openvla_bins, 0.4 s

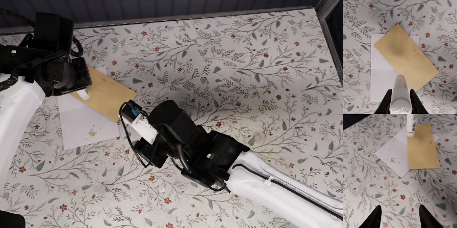R -72 51 634, -65 -7 76, 51 -77 37, 53. L -240 -83 671, -10 -3 99, 96 -28 9, 25. Camera 765, 1 -34 -94

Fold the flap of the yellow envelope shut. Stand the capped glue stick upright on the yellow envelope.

128 128 128 128 129 127 147 135 113 149 128 129 128 32
